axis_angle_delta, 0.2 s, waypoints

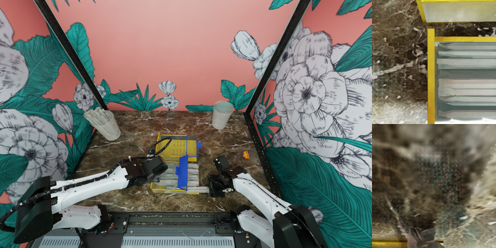R 136 -180 31, -4 43 -90, -100 -4 3, 46. L 207 102 83, 41 -1 -91, -3 -100 0, 5. Camera -52 -61 799, 64 -1 -77, 0 -100 1

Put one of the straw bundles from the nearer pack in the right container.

right position: 0.7 0.9 -0.1; rotation: -0.31 -0.68 -0.66 1.7; gripper: 4.5
left gripper: 0.1
